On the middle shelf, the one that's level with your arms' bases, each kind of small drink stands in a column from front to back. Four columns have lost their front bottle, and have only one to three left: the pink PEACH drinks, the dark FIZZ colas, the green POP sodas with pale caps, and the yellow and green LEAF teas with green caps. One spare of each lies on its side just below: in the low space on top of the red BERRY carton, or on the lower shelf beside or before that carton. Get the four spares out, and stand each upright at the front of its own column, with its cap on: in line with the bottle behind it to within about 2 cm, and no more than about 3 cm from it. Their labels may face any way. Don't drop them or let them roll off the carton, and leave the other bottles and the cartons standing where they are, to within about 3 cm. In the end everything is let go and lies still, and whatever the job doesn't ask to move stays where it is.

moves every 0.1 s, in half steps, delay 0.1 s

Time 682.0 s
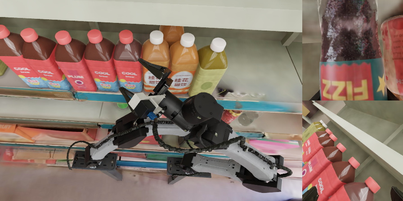C561 R488588320421470554555428541091 L543697349497549587400495500062

hold
hold
L498502502498500500530
L498502502498500500530
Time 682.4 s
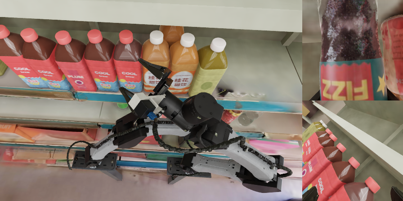C561 R488588320421470554555428541091 L543697349497549587400494500064

L500502500498500500526
L503512494492502499500
L505514490490504499500
L505516490488504499500
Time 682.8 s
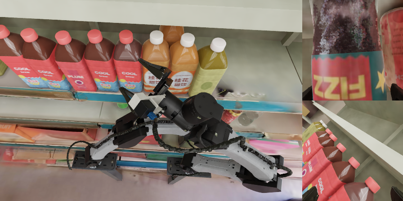C561 R488588320421470554555428541091 L543696350495546589400494498091

L505514490490504499500
L494504480490502505500
L486490471493498509500
L493468460498498500500
